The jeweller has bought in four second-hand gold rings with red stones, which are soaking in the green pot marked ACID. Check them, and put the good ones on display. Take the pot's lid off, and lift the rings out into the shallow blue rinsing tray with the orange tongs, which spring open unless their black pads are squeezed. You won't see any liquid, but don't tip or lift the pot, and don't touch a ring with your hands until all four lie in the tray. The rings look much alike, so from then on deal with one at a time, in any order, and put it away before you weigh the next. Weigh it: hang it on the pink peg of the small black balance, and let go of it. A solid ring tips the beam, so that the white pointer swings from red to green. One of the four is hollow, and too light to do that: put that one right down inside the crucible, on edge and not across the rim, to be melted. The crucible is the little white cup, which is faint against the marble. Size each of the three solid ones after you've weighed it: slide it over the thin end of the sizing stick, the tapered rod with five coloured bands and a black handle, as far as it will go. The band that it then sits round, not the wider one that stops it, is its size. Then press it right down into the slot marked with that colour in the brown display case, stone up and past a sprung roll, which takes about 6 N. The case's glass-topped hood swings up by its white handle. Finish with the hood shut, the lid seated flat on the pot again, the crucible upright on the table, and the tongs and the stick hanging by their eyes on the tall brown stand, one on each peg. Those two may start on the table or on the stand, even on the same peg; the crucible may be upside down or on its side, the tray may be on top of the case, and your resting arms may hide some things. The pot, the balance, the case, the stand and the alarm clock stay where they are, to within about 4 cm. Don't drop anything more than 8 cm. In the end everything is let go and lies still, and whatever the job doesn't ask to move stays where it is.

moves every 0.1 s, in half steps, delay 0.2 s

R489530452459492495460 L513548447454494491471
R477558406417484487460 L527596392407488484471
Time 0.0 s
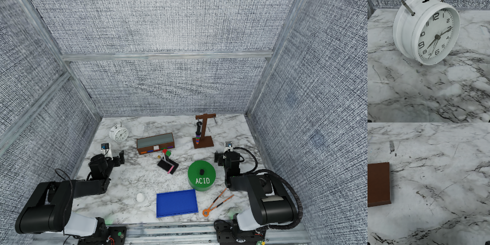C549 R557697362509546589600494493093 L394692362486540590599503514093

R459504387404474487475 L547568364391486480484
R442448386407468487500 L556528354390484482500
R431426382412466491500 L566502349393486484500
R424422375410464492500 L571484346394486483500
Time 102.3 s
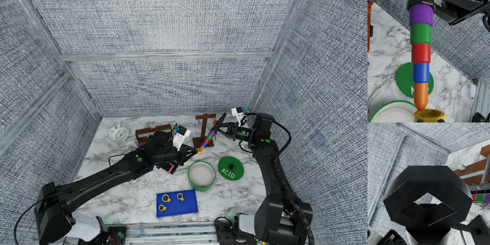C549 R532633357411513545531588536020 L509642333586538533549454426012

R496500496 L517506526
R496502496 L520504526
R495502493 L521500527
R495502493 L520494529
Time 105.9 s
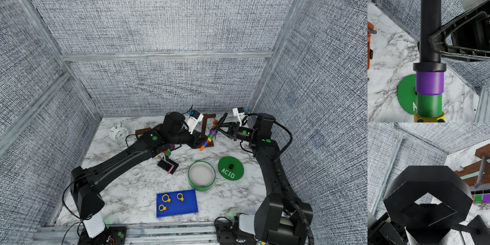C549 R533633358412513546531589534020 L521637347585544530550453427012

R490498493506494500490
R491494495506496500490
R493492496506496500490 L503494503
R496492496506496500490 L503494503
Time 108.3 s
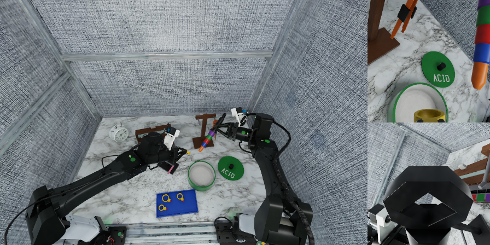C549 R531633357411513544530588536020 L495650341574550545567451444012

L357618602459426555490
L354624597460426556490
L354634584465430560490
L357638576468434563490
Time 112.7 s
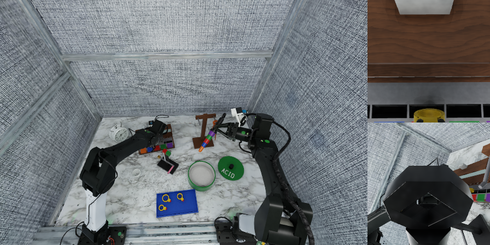C549 R531633357411512544530588537020 L451695382488584553597499524013

L499518499
L499518499
L497520497
L497520497
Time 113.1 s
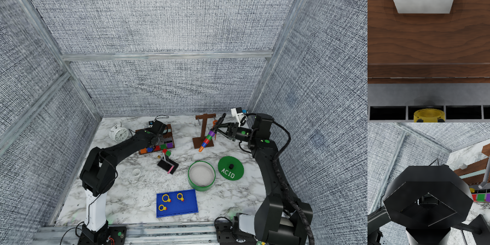C549 R531633357411512544530588537020 L451696383488584553597499524012

L497518497
L497514497
L499506499
hold
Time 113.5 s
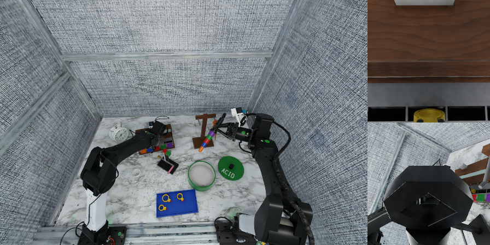C549 R531633357411512544530588537020 L451698382488584553597500524012

hold
hold
L500506500
L501512499
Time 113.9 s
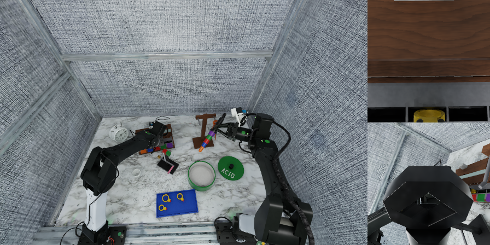C549 R531633357411512544530588537020 L451698382488584553597500523012

L501514499
L501518499
L501522499
L503522497
L503526497
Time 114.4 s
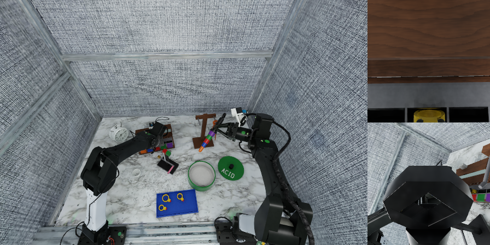C549 R531633357411512544530588537020 L451699382488584553597500523012

L503526497
L504524496
L504524496500500500490
L500500500
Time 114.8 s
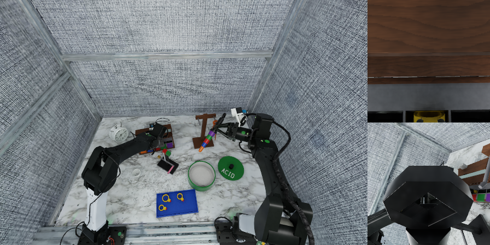C549 R531633357411512544530588537020 L451701382488584553597500523012

hold
L501498499
hold
L500500500500500500515
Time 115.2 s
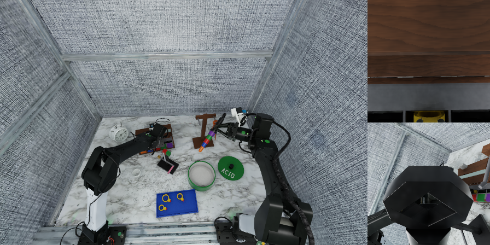C549 R531633357411512544530588537020 L451701382488584553597500523012

L500500500500500500515
L501498499500500500513
L500500500
L500500500
hold
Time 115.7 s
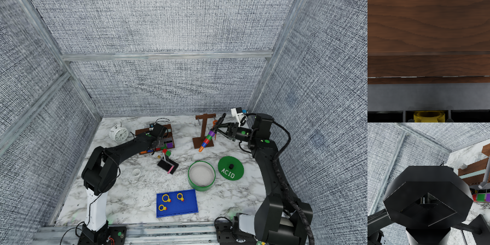C549 R531633357411512544530588537020 L451701382488584553597500523026

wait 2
L497476479496500502500
L496454459490500505500
L506430446487510502500
L517402442489520498500
L511400422481538485500
L500414398469554478500
L477438358462542477500
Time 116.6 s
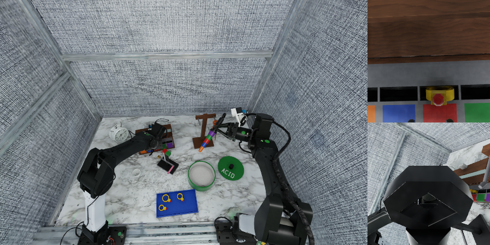C549 R531633357411512544530588537020 L450697376488587547598503519026

L455464328457526482500
L466486311456500492500
L481494308460482499500
L501504310464482510500
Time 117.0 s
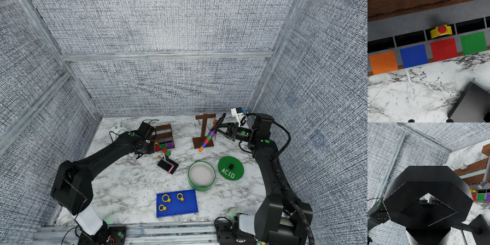C549 R531633357411512544530588537020 L445687357503594535600495503026

L515512307466492517500
L522514320468524530500
L524516333469552537500
L524514366471580541500
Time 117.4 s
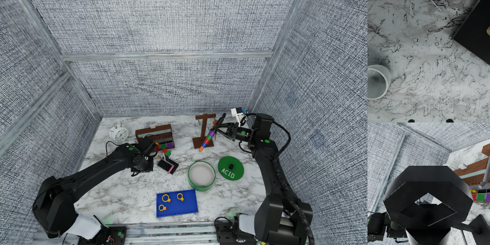C549 R531633357411512544530588537020 L448688329499598518600500502026

L522516388471598541500
L518518417468606541500
L522512434469608537500
L527504443471608533500
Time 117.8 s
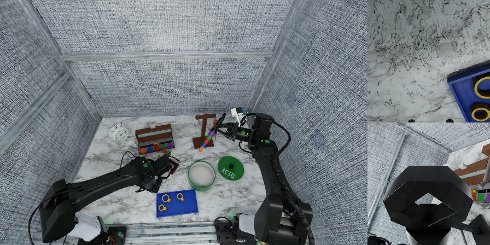C549 R531633357411512544530588537020 L456692309489599508591514462026

L525500445469608531500
L524502446469608531500
L521502449468608533500
L520502448468606533500
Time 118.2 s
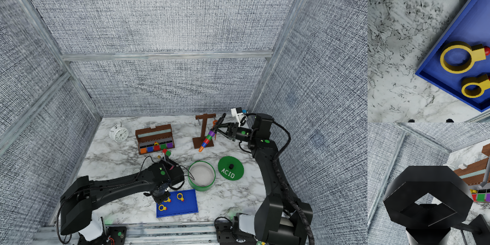C549 R531633357411512544530588536020 L464695301479598504557516419026

L520502451468606533500
L520502454475584528500
L520502456481564524500
L507496468488540519500
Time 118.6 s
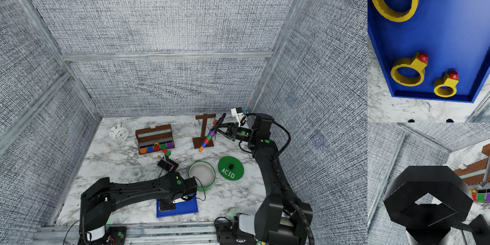C549 R531633357411512544530588536020 L472698294470595505507508401026

L492490479492522517500
L479486487495510514500
L477486490496506513500
L477486490496504513500
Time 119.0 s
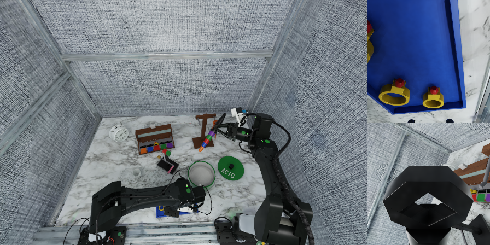C549 R531633357411512544530588536020 L476700290468594507486503401026

L478486491496502513500
L480488493498502511500
L484492494498500509500
L488496495499500507500
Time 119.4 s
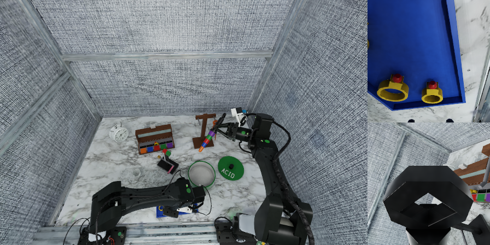C549 R531633357411512544530588536020 L475699290466594507485502401026

L493498496
hold
hold
hold
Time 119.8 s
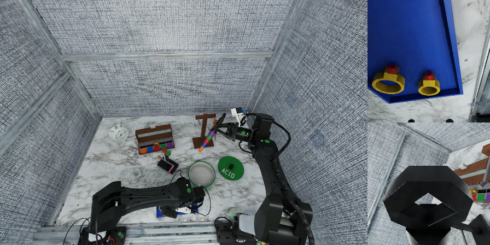C549 R531633357411512544530588536020 L473698289462592506484500401026

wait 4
L507520504503498494500
L512538508502498491500
L506552508504498493500
L497560506
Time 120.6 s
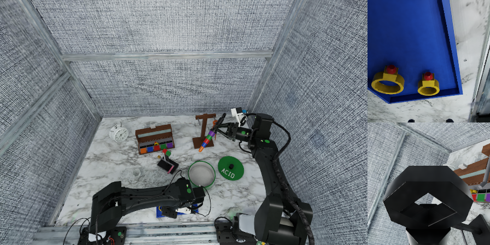C549 R531633357411512544530588536020 L473699289463593507484501401026

L493552505501496499500
L496544504
L497536503500496500500
L493532502
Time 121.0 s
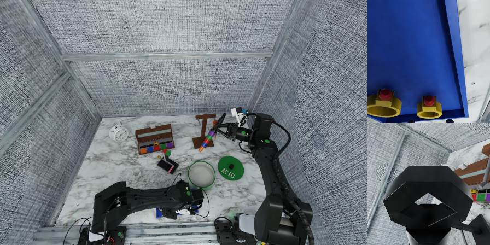C549 R531633357411512544530588536020 L473706289463593507484501401026

L492526500
L492518500
L496512502
L496510502
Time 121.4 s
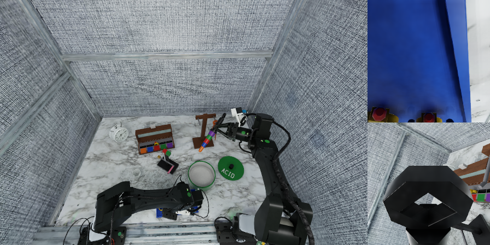C549 R531633357411512544530588536020 L473709289463593507484501401026

L494508500
L493508502
L494508500
L496504502
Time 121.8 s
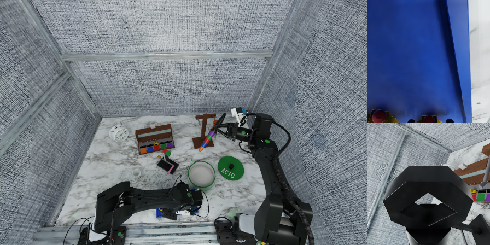C549 R531633357411512544530588536020 L473710289463593507484501401026

hold
hold
hold
hold
